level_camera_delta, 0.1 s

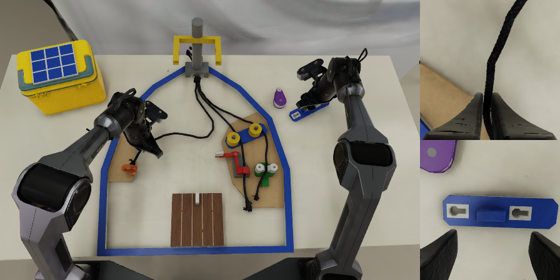R 370 768 503, 7 98 19, 89 -15 43, 61. L -160 792 345, -1 100 -1, 77 0 -64, 6. Camera 857, 4 90 42, 100 -5 0

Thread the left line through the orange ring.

R500500500500500500501 L497504485499500500496
